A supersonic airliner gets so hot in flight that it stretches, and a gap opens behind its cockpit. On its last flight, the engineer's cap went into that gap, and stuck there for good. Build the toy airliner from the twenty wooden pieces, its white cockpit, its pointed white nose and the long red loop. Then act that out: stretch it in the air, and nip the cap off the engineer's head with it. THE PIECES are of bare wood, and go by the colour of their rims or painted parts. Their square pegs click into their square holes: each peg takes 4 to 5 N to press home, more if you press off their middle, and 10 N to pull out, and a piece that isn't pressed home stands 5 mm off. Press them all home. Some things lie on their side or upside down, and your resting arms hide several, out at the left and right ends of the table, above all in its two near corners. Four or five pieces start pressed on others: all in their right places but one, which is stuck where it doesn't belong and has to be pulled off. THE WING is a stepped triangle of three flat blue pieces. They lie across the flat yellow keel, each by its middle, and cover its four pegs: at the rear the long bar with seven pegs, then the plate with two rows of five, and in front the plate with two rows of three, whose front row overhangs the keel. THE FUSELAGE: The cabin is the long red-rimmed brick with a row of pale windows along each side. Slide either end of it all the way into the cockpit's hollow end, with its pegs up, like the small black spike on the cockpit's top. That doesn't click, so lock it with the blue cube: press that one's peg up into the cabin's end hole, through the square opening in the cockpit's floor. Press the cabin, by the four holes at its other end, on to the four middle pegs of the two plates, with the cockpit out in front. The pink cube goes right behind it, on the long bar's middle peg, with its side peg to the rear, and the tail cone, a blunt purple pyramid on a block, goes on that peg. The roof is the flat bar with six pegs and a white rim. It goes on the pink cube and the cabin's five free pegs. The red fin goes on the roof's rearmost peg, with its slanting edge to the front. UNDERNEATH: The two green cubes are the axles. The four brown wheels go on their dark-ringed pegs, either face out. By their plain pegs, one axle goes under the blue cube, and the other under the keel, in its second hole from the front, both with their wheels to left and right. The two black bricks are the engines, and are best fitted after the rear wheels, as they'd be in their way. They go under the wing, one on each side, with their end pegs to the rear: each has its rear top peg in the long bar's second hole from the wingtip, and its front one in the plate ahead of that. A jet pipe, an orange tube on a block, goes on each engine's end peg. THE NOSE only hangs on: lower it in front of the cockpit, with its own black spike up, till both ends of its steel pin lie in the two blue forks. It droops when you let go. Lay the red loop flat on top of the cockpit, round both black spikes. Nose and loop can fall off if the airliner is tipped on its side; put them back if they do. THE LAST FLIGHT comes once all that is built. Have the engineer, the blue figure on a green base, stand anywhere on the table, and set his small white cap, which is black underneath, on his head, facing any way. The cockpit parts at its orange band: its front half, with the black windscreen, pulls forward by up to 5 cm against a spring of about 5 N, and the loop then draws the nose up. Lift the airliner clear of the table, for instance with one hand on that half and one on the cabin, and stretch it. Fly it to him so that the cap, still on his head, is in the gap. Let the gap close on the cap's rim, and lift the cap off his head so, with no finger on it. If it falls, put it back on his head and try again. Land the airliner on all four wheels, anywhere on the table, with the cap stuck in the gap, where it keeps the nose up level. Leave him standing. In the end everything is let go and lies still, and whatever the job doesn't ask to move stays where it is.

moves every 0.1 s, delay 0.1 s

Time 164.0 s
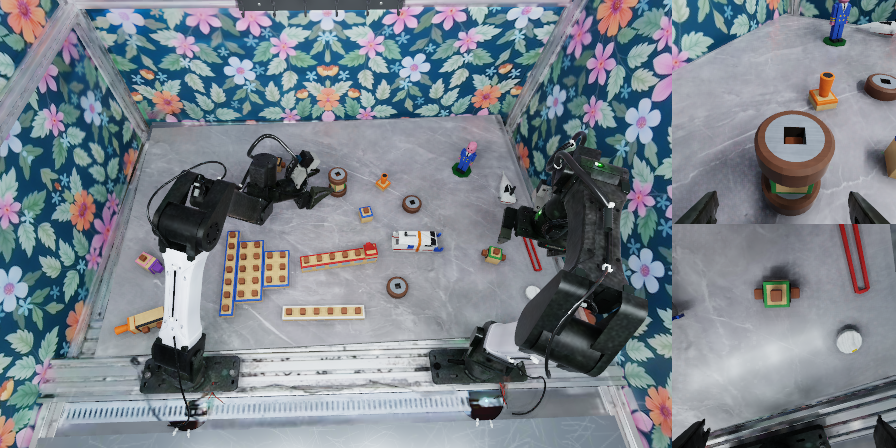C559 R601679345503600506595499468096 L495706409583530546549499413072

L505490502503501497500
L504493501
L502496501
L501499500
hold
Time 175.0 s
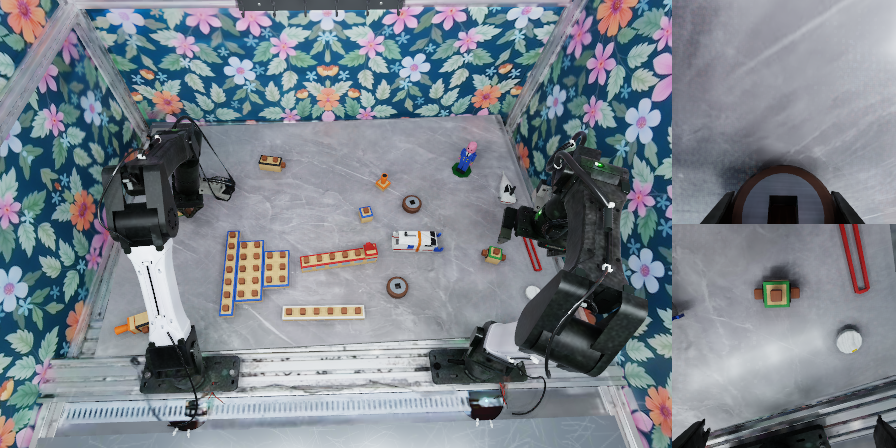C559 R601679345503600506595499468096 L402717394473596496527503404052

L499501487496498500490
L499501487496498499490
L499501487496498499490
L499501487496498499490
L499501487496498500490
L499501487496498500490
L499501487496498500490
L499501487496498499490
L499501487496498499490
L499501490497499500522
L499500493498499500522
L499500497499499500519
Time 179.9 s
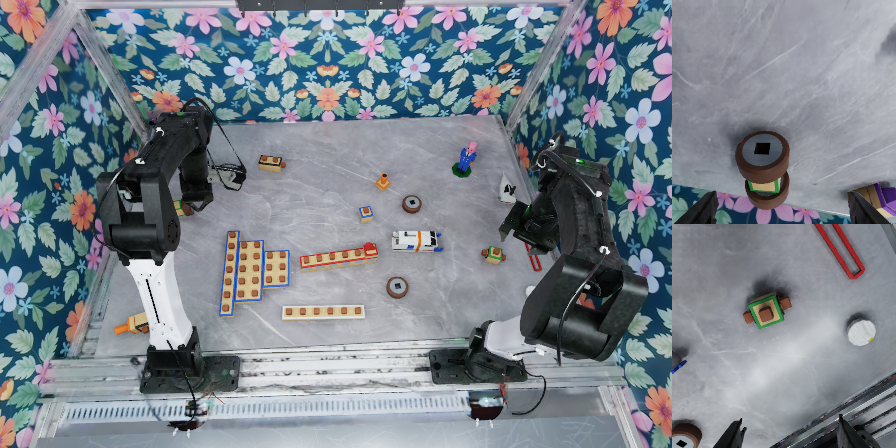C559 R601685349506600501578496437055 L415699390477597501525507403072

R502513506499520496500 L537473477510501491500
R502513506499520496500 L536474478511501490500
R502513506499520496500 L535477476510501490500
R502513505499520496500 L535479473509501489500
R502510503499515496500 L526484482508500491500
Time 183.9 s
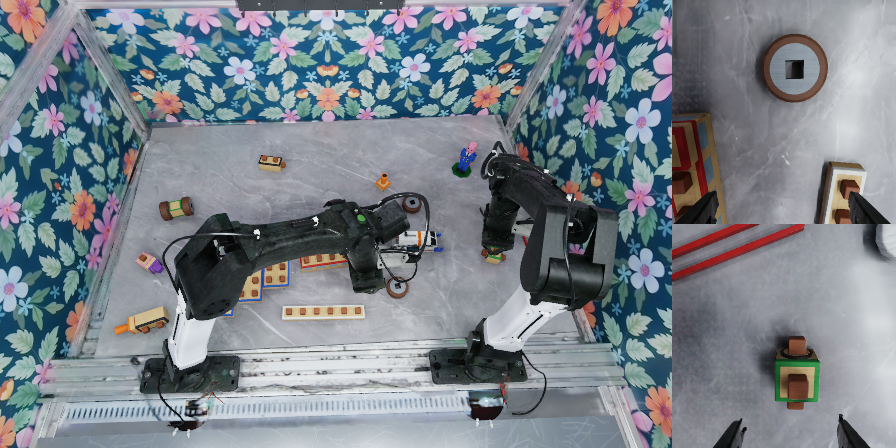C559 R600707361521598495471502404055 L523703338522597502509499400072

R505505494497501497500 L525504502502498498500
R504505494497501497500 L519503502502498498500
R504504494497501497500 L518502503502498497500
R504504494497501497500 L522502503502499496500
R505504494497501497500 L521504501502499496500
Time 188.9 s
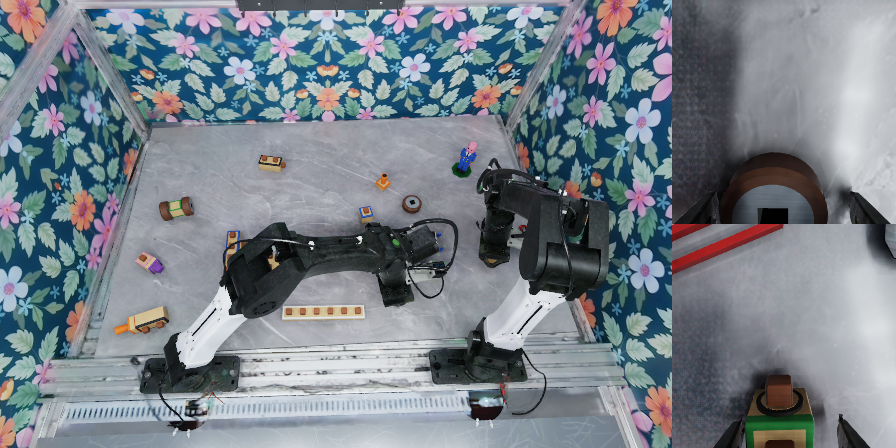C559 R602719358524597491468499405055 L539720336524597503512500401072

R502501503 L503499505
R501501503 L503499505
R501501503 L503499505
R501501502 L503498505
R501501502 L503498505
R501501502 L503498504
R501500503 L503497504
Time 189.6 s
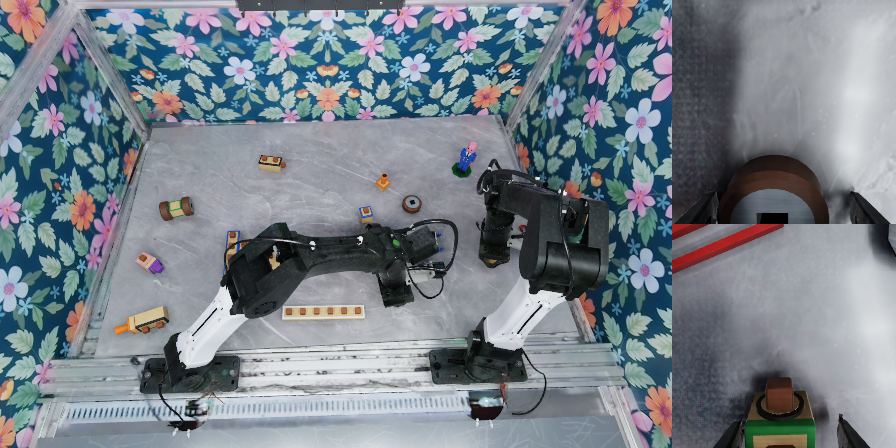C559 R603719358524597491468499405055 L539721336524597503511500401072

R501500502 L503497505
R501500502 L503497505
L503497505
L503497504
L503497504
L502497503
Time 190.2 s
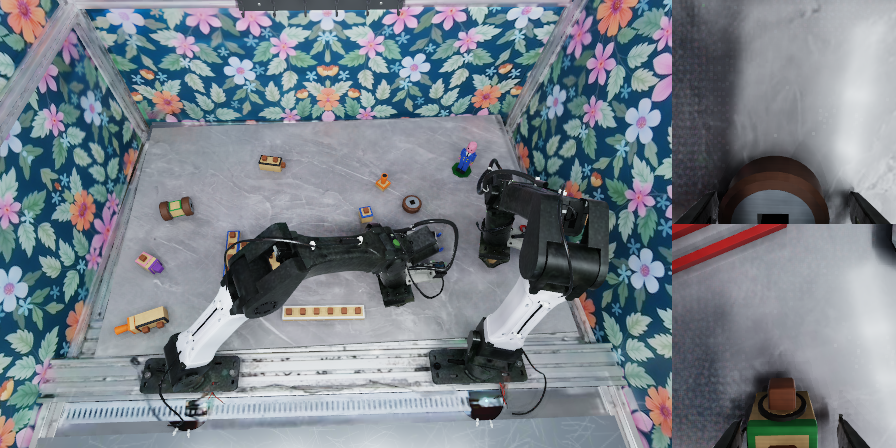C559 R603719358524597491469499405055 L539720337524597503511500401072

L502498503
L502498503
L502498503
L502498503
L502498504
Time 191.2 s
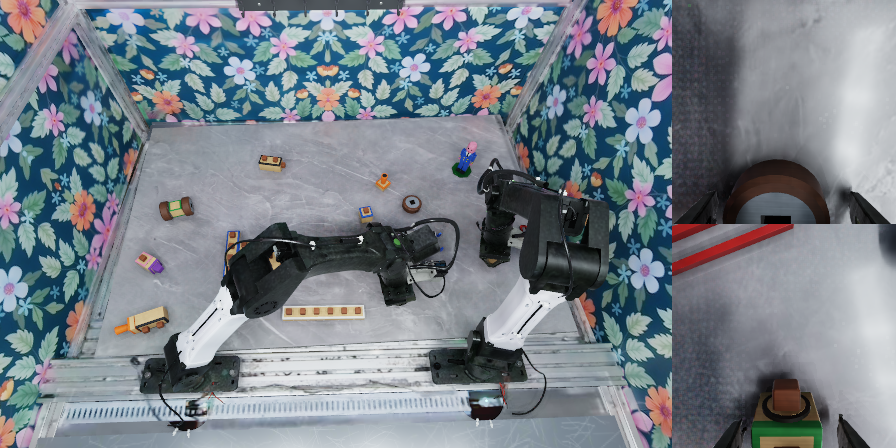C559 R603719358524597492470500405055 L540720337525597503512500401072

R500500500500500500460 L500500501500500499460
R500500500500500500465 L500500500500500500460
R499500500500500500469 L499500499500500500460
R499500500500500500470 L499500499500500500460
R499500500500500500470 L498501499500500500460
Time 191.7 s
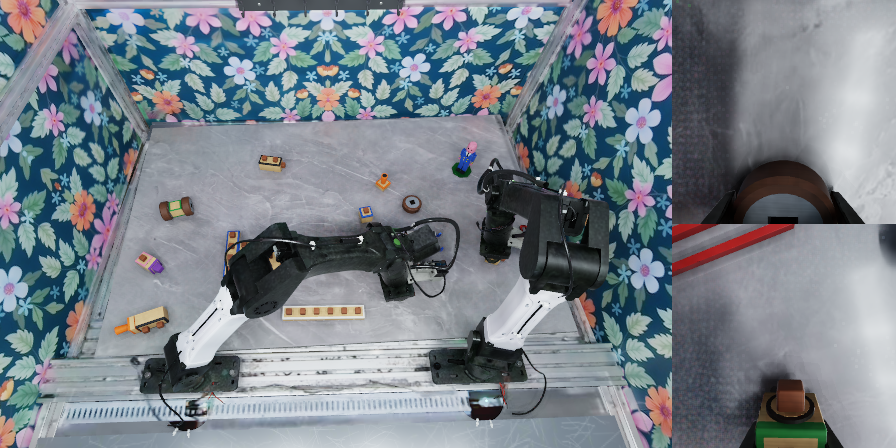C559 R603719358524597492470500405032 L540720337525597504512501401052

L498500500
hold
L498501499
L498501499
L498501499
L498501499
L498501499
L498501499
L497501499
L498500499
L498500499
R501491504503500500490 L501486501500500498490
R502481508505500499490 L504472502501500496490
R502471508505500499490 L504462502501499496490
R501462508505499499490 L504453502501499496490
R496456509505495500490 L503442504503496494490
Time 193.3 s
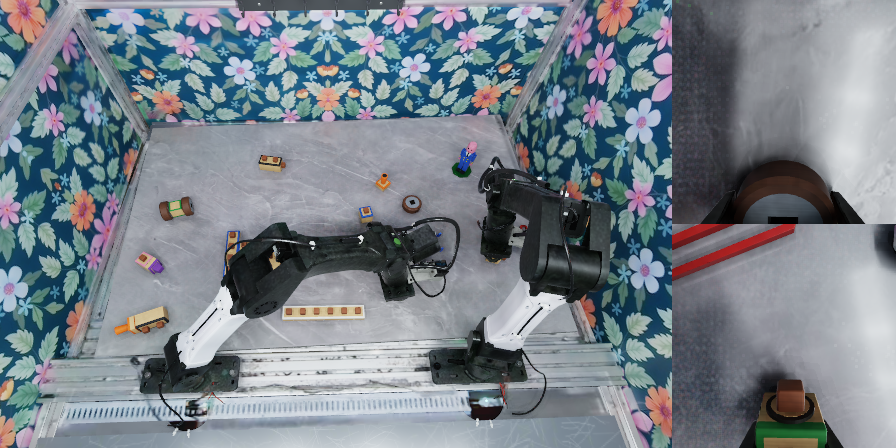C559 R603716359524597493470501405032 L540719337525597503512500401052

R491455506504492502490 L500435506504494493490
R487461504503486502490 L494439509505488491490
R483467505504481503490 L492446513505483489490
R478478507505476503490 L488456514504479487490
R477485510506474503490 L487463515504476486490
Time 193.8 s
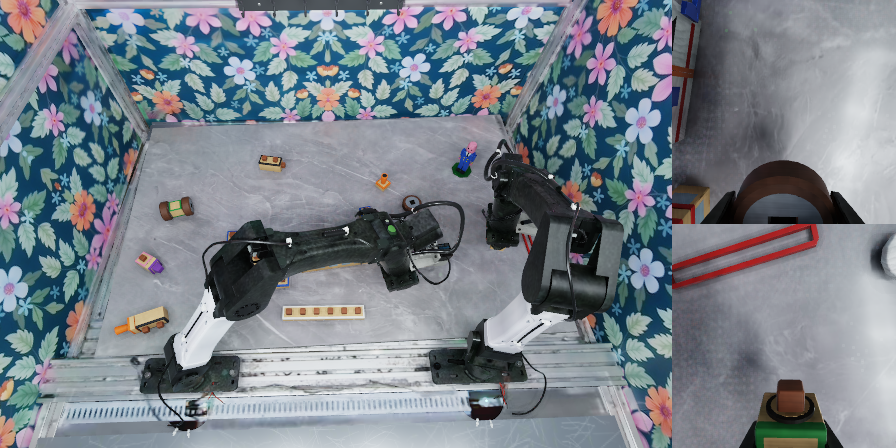C559 R601704361524597501481506402032 L539703339531594510521503402052

R476488511507472502490 L488465516504475484490
R476489512508471501490 L491462516505474481490
R477487514509471501490 L492460516505475479490
R477484516511471501490 L492458516505474477490
R477484517511471500490 L491459517505475477490
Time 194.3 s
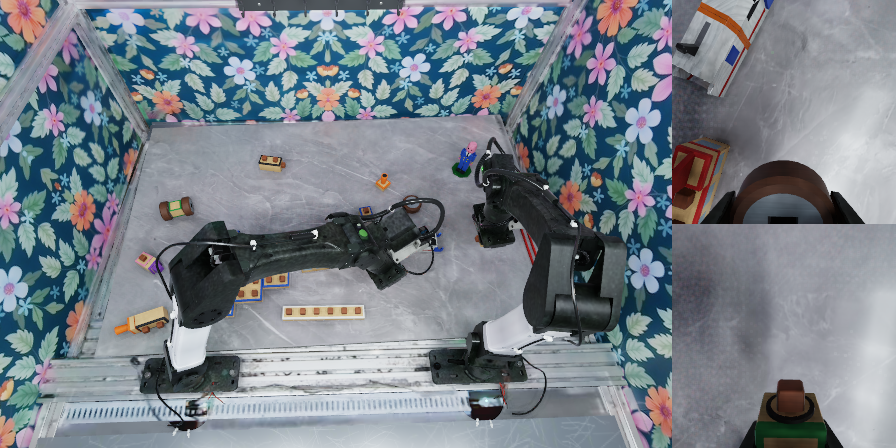C559 R593701362520597512512509401032 L532697341539589522547502412052

R476484516511471500490 L489460516504475476490
R475483516512470499490 L488461515504475476490
R475483515512470499490 L487462515503475475490
R474482515512470499490 L486462514503476474490
R474481515513471498490 L485463514503476474490
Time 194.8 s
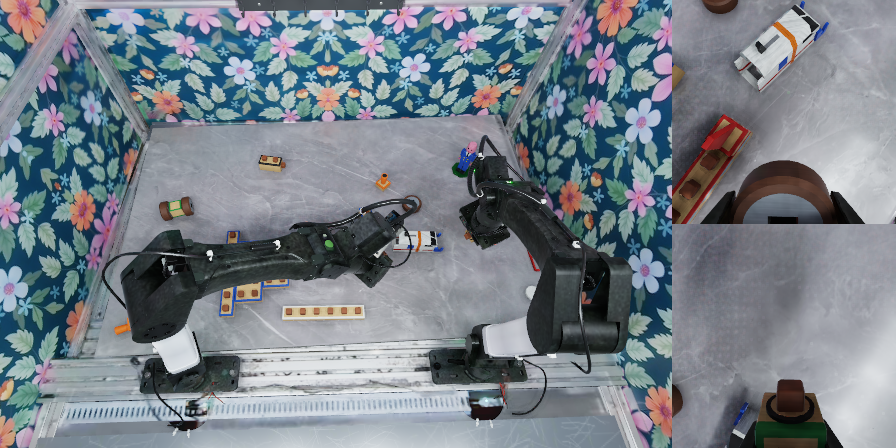C559 R585698364515596525544517412032 L524690343548580537568492427052

R474481515513471498490 L483464513502477473490
R474480514514471498490 L483464513502477473490
R474479514514471497490 L483465513502478472490
R473479513515471497490 L484464513502478472490
R472479513515471497490 L486464514501479471490
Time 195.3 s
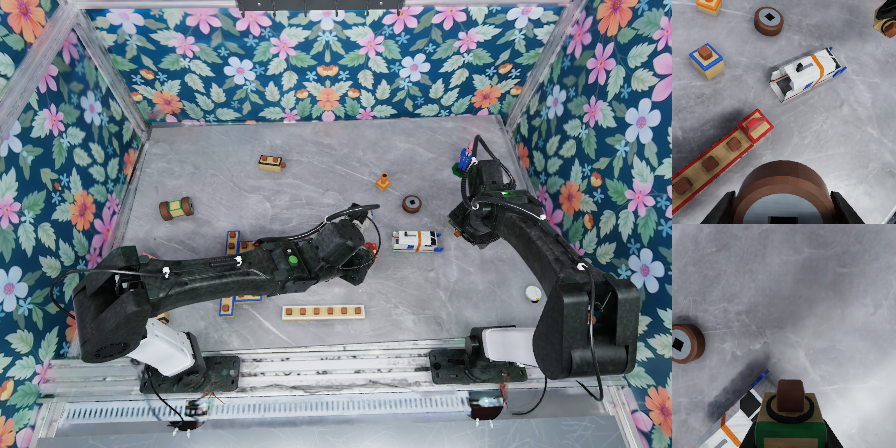C559 R577695366507592537570522432032 L515685344555567550580474446052

R473478512516471497490 L487463515501479471490
R473477512516471496490 L489462517500480470490
R472476511517471496490 L489461517500480470490
R471475511517471496490 L489461516500481470490
R471475510517472496490 L488461515500482470490
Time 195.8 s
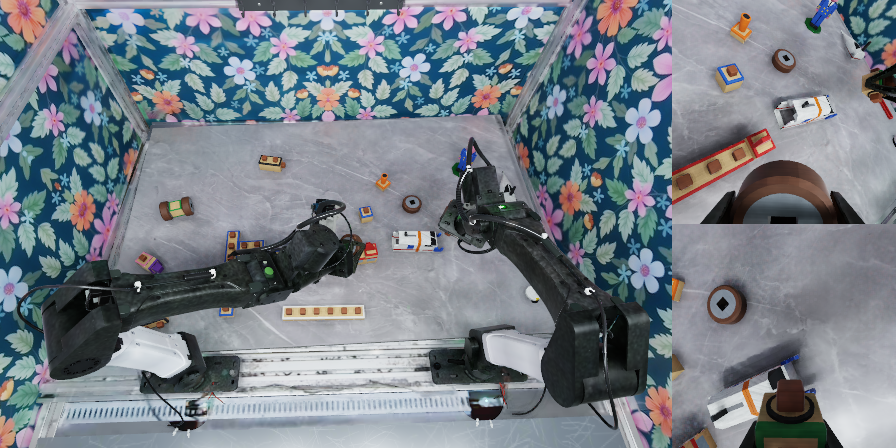C559 R569691366498588548589523460032 L510679347558553561580451466052

R471475509518472496490 L486461514500482470490
R471474508519472496490 L485461514500483470490
R471474507519472496490 L483462513500483469490
R471472507520472495490 L482462512500484469490
R470472507520472495490 L481463511500485468490
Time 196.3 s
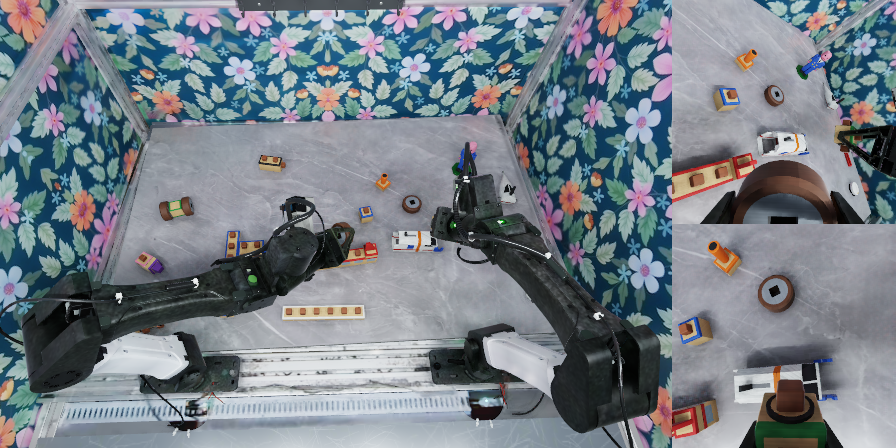C559 R561687365488582557598520492032 L504672350559538572568429482052

R470472507521473495490 L481462510500485468490
R470471510521473495490 L479463509500486467490
R470471513522473495490 L478463508500487467490
R469478518520473495490 L476464507500487467490
R467485521518473495490 L476464506500488467490
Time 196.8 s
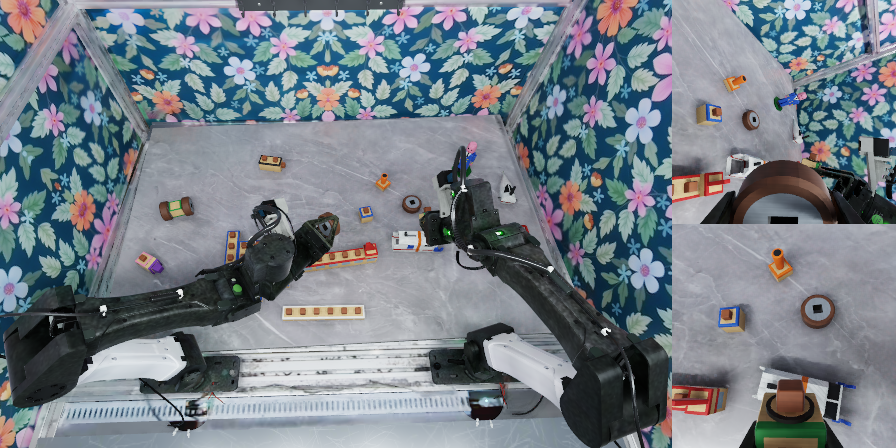C559 R553684365477574563597510523032 L497666352556522580545411493052

R466484522519474494490 L476465504500489467490
R466479522521474495490 L474467504500490467490
R466472520524474496490 L480476507499491471490
R466469520526474496490 L486484510498491475490
R465469518526474496490 L498481511499495478490
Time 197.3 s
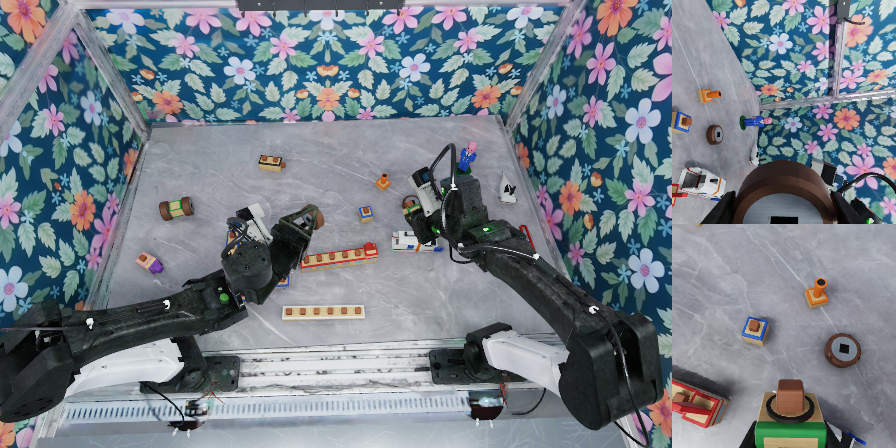C559 R544684369467569565587496549032 L490661353550508586516401500052

R465470517526474496490 L505475512501498480490
R466469516527475496490 L506479510502499486490
R466468514527475496490 L506482509503499491490
R466468512528475495490 L506481507503500493490
R466466511528476495490 L505480506504500493490
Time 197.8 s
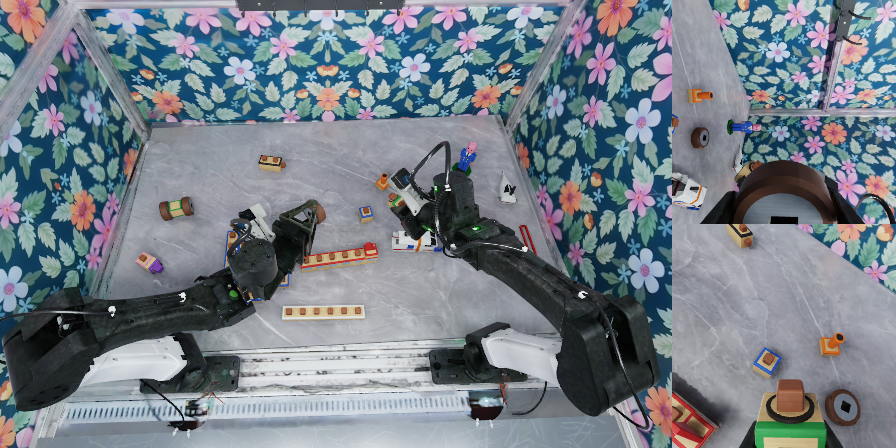C559 R536681373455559567570477567032 L491662357547506588506400504052

R466467509528476496490 L503478505504500493490
R467466507529477496490 L503477504504500493490
R468466506529477496490 L502477503504500493490
R468466504530478496490 L502478503504500493490
R468466503530478496490 L502480502503500494490
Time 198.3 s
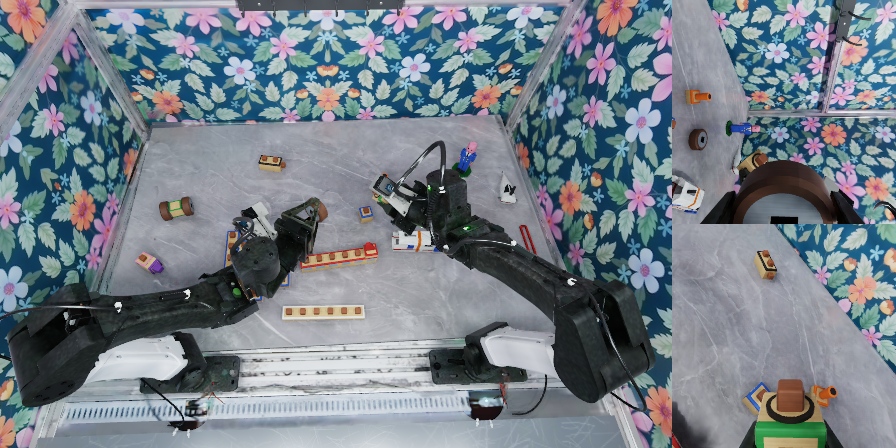C559 R527677376444548567549454574032 L492662358547505588505400503052

R468466501530478496490 L501480502503500494490
R469465500531479496490 L501480502503500494490
R470465499531480496490 L501481502503500494490
R471465497532480496490 L501481502503500494490
R472466496532480497490 L501481502503500494490
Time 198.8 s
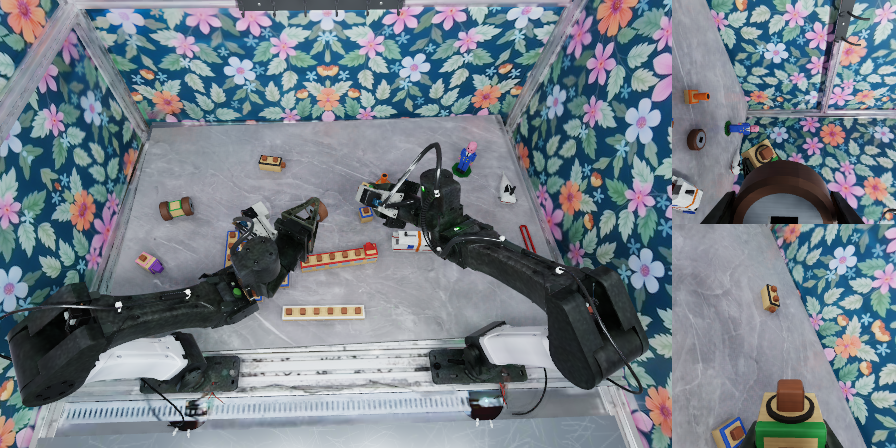C559 R519673376433537565528432567032 L492662358547505588505400503052

R472467494532481497490 L501481502503500494490
R472467493532481497490 L501481502503500494490
R473465491533482497490 L501483502503500495490
R475465490533483497490 L500487501502501496490
R476466489534483498490 L500493500
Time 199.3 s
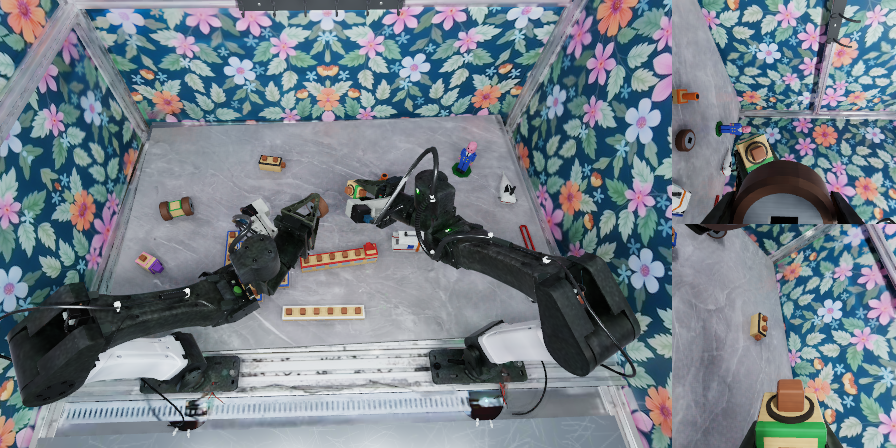C559 R512669375424525560511414549032 L492658359547502588502400501052

R476467488534483498490 L500495499
R477469487533484498490 L500495498
R478468486532486499490 L500495498
R483470487527488500490 L500495499
R486471489524491501490 L500495499
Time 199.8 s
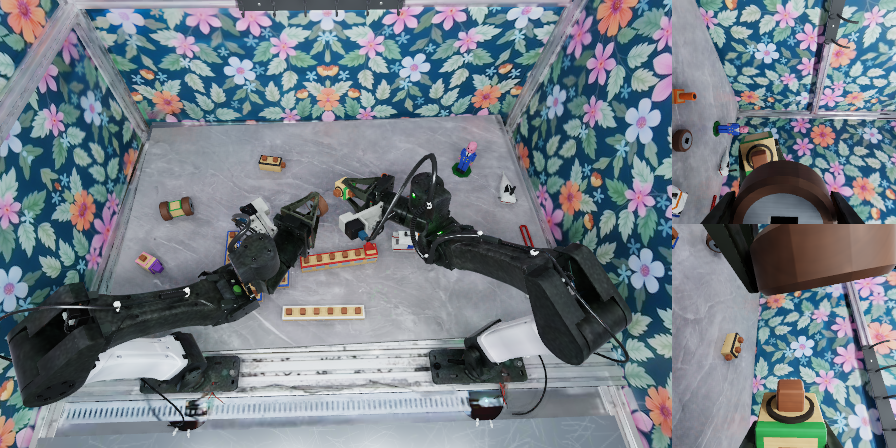C559 R505666373417514554499403523032 L492658359547502588501400501052

R489472490521493501490 L500495499
R490475491517494502490 L500495498
R490478490514494503490 L500495499
R490480490512495503490 L500495499
R491481490511495503490 L500496499
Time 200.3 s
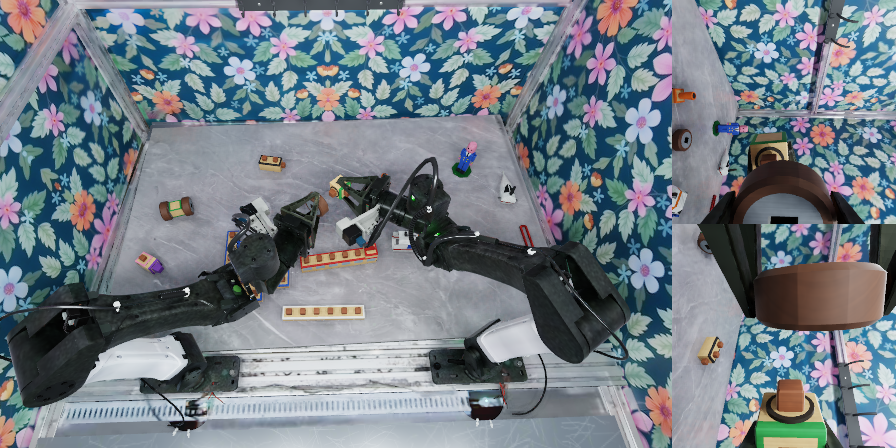C559 R503662371415508551496400509032 L492658359547502588501400501052

R491482491509496503490 L500496499
R493482492508496503490 L500496499
R493482492508497504490 L500496499
R494482493508497504490 L500496499
R495482494507497504490 L500496499
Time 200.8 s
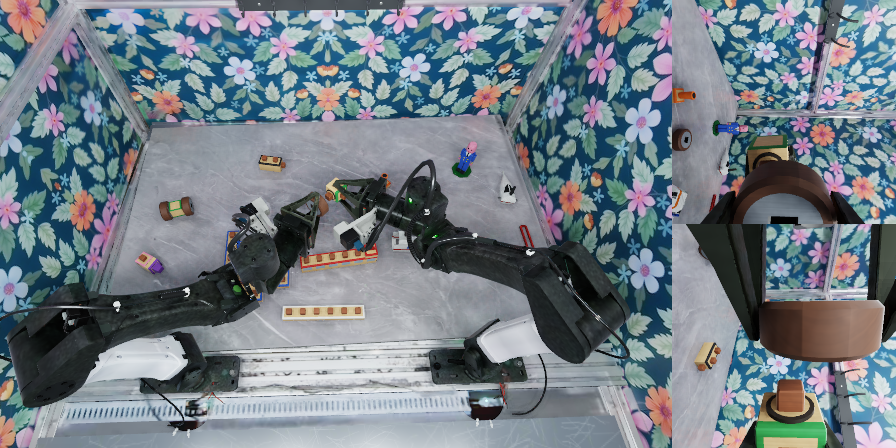C559 R501662369413508549495400507032 L492658359547502588501400501052

R496482496507498504490 L500496499
R497481496507498504490 L500497499
R497481496507498504490 L500498499
R496481496507498504490
R496481496507498504490
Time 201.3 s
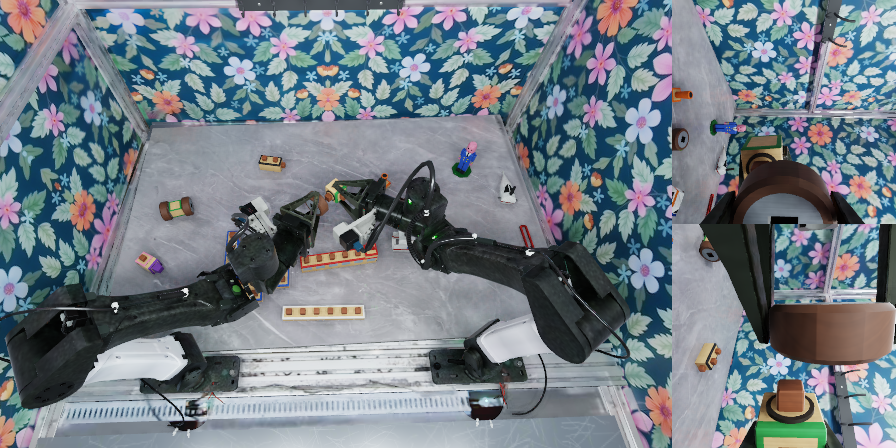C559 R501663369413508549495400507032 L492657358547501588500400501052

R496481496507497504490
R497481495507497504490
R496481495507497504490 L499500499
R496481496507497504490 L498500498501502499490
R496481495507497504490 L500500500
R497481495507497504490 L501503502
R496481495507497504490 L503506504
R496481495507497504490 L504508505
R497481495507497504490 L505509505
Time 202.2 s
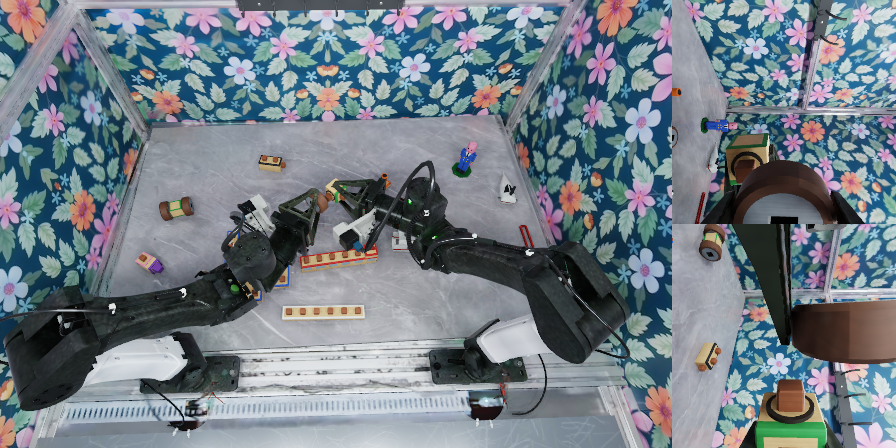C559 R501663369414508550495400507032 L492655359549498587497400499052

R497482496507497504490 L505507505
R496481495507497504490 L504504504
R496481495507497504490 L503504504
R496481495507497504490 L502505503
R496481495507497504490 L502506503
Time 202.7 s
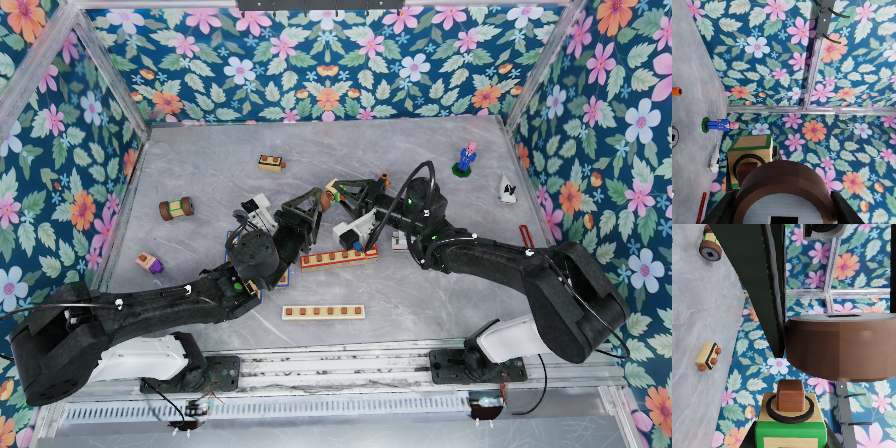C559 R501663369414508550495400507032 L493655359549498587498400499052

R497481495507497504490 L501506503
R497482496507498504490 L501506503
R498485497506498503490 L501506503
R498487497505498503490 L502506502
R498489497504498502490 L502506502
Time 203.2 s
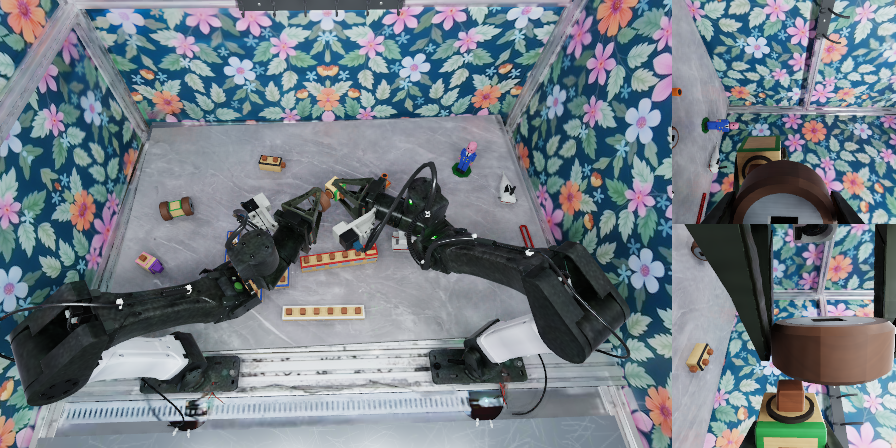C559 R501661369413505549496400504032 L493655360549498587498400499052

R498490497504498502490 L501505502
R498490497503498502490 L501504502
R498490497503498502490 L501504501
R498491497503498502490 L501504501
R498491497503498502490 L501504501
R498491497503498502490 L501504501
R498491497503498502490 L501504501
R498491497503498502490 L500503501
R498492497503499502490 L500502501
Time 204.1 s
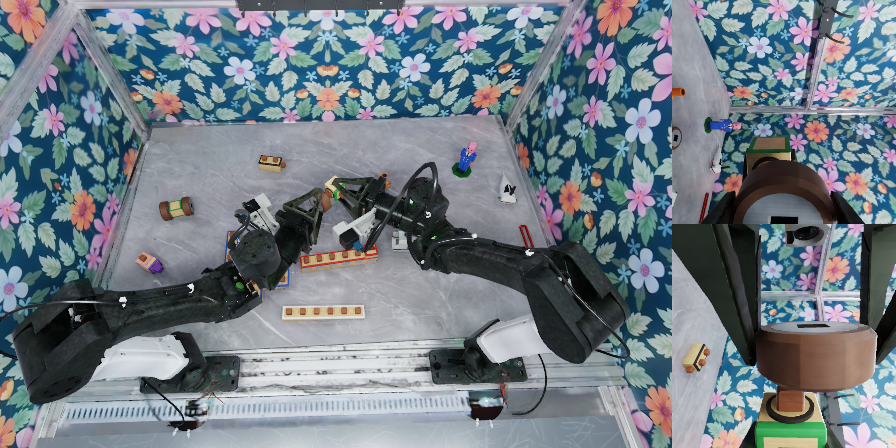C559 R500660369413504549497400502032 L494656360549499587499400500052

R499493498
R499495499
R500497499
R501497500
R501498500
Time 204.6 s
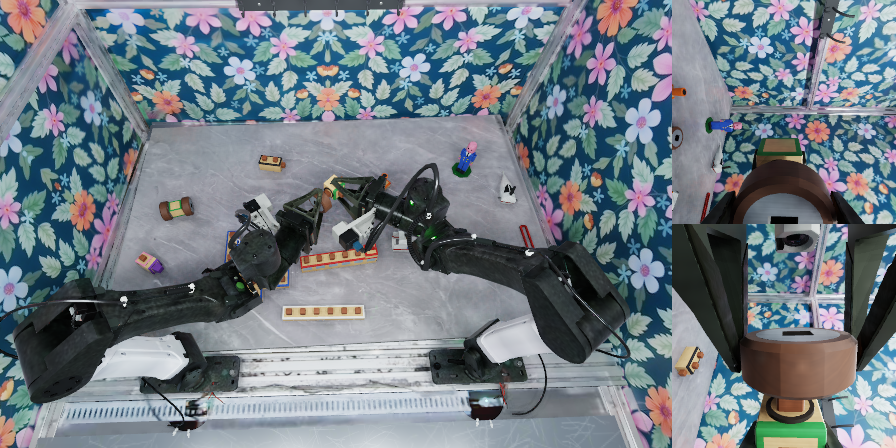C559 R500659368412502548498400500032 L494657360549499587499400500052

R501498500
R501498500 L500501501
R501498500 L500502502499500502490
R500498500 L500502502
R501498500 L500502502
L501504501
L501505500
R500498500 L501505500
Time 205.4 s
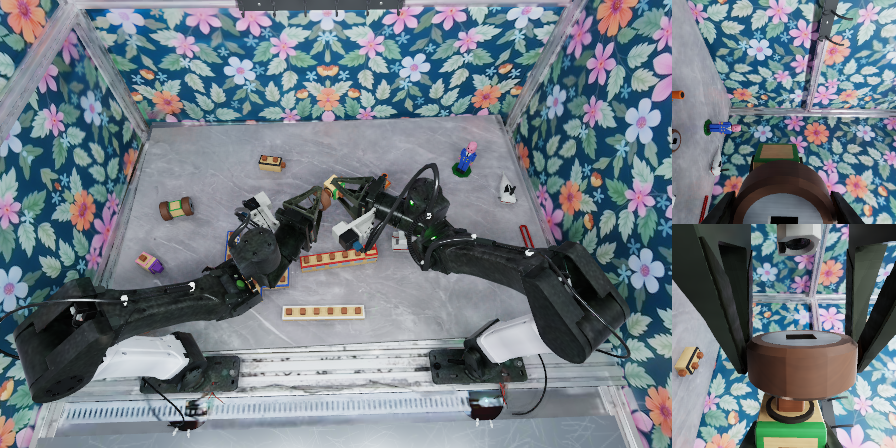C559 R500658368412502548498400500032 L494656361548499587499400500052

L501505500
R500498500 L501505500
L501505500
R500498500 L501505499
R500498500 L501505499
R500498500 L501504499
L501504499
L501503499
L501503499
L501503499
L501503499
L501503499
L501503499
L501503499
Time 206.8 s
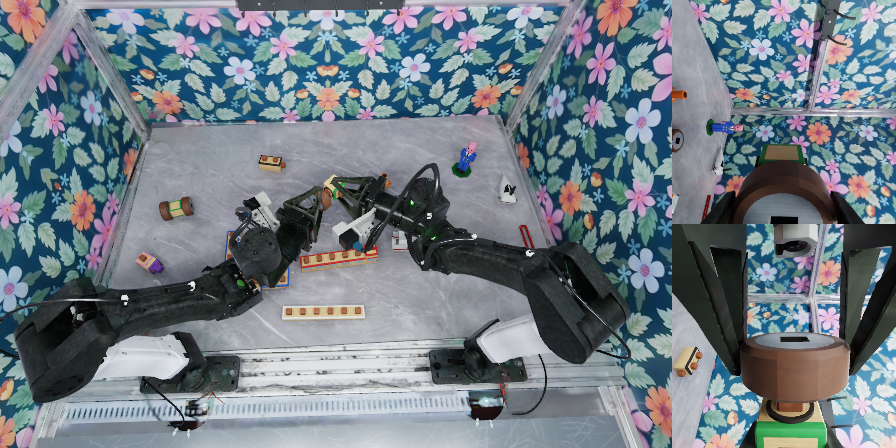C559 R500658368412501548499400500032 L494657361549500587500400500052

L501502499
hold
hold
hold
L501500499
L501499499501500501490
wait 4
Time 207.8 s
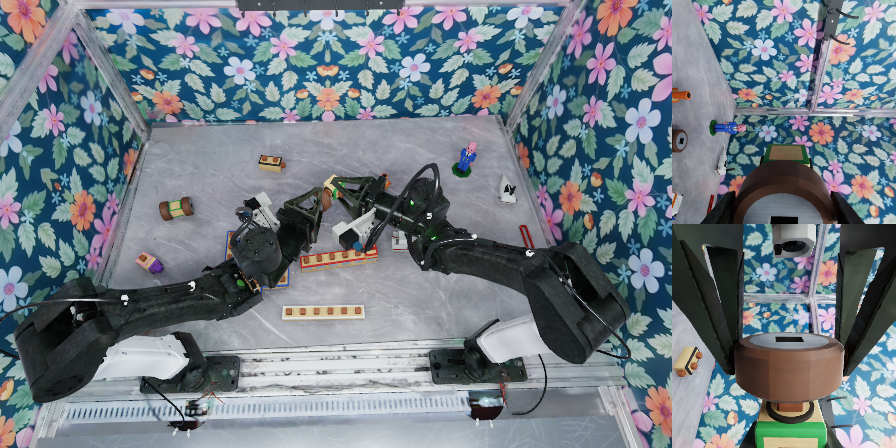C559 R500658368412501548499400500032 L494657361549501587501400501052

hold
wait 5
L501499499
L502499499
hold
hold
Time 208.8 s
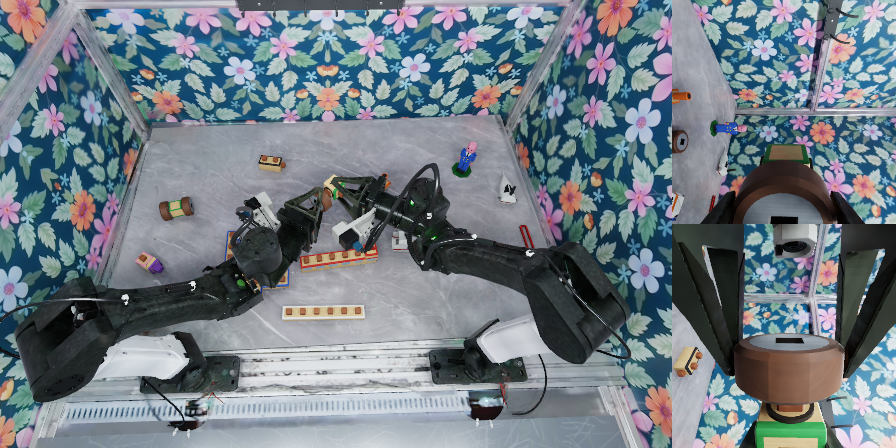C559 R500658368412501548499400500032 L494657361548501587502400500052

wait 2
L501499500
L501499501
L501499501
L501498501
L501498501
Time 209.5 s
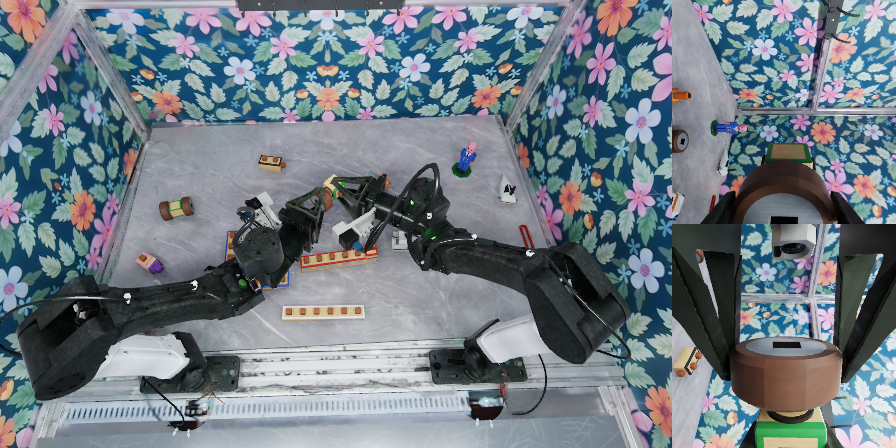C559 R500658368412501548499400500032 L494658361548501587502400500052

L501498502
L502499502
L502499502
L501499502
L501499501
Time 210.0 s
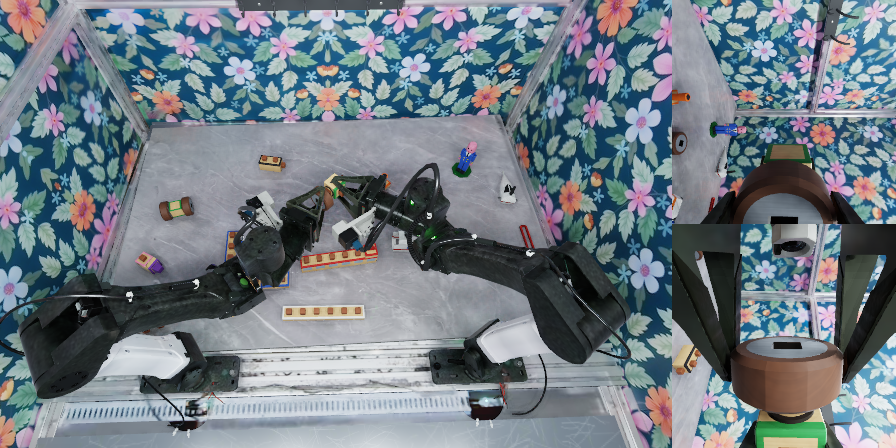C559 R500658369413501549499400500032 L495657362548501588502400500052

R500500498
hold
R500501498
R500501498
R500501498
R499501498
R499501498
R499501498
R499501498 L501496500501502499490
R499501498 L501492501502504498490
R499501498 L502492500502504498490
R499501498 L501493499502503498490
R499501497 L499494501
R499502497 L497496502501501499490
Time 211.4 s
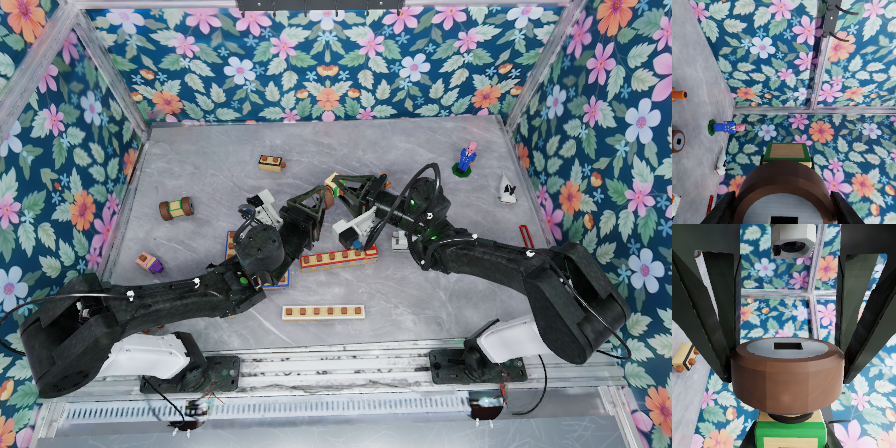C559 R500658369413501550499400500032 L495657362549500587501400500052

R498502497 L497498502501500500490
R498502497 L497502502499500502490
R500502500 L497505501499499503490
R501502501 L498507500498500503490
R501502501 L500506498498500503490
